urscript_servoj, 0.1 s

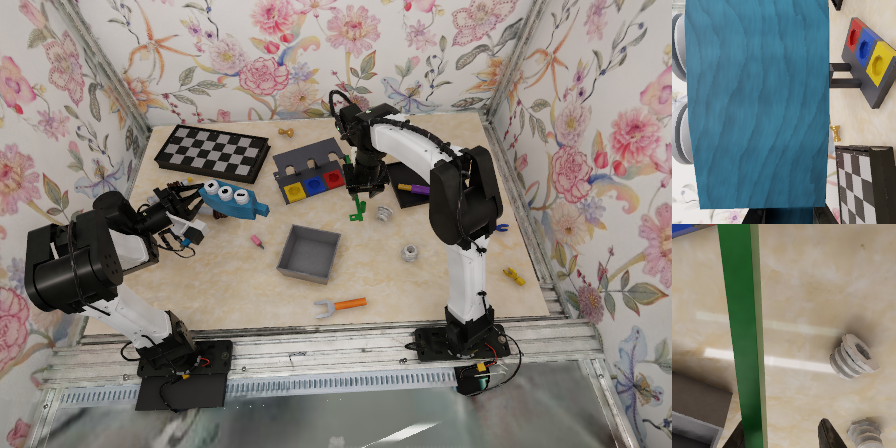R joints 28 115 99 -70 -2 22, 348 -112 115, 4 6 -100, 9 -99 -6, 40. L joints 22 94 26 61 74 96, 342 267 171, 61 -79 -4, -3 2 -100, 25. Camera -183 -39 834, 53 0 -85, -5 -100 -3
servoj([0.4887, 2.0087, 1.7244, -1.2161, -0.0308, 0.3857]) # right
rq_move(146) # right
servoj([0.3874, 1.6373, 0.4518, 1.0659, 1.2888, 1.6786]) # left
rq_move(188) # left

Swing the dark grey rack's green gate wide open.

servoj([0.3673, 2.0154, 1.7120, -1.2475, 0.0100, -0.0860]) # right
rq_move(145) # right
rq_move(255) # left
